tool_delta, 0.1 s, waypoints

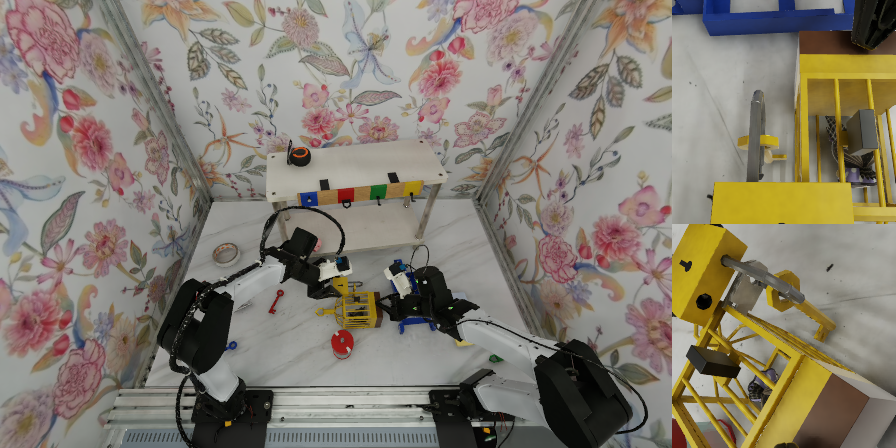R 117 785 353, -73 60 33, 68 55 49, 0. L -5 770 399, 71 71 2, 4 -2 -100, 54. Camera 878, -1 77 64, 100 1 0

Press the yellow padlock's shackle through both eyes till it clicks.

R490508501496497503500 L497500495500500500459
